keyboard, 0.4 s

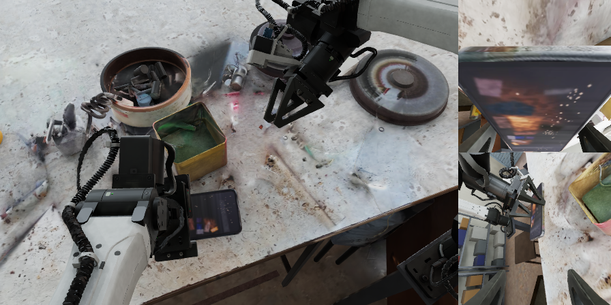R 80 461 353, -64 47 -61, -12 72 69, 66. L -76 565 211, 22 92 33, -14 -31 94, 83. Camera 662, 0 85 52, 100 0 0

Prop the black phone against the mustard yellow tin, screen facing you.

R> a37 f23 s33 L> d33 r39 w33 i13 q1 j2 x41
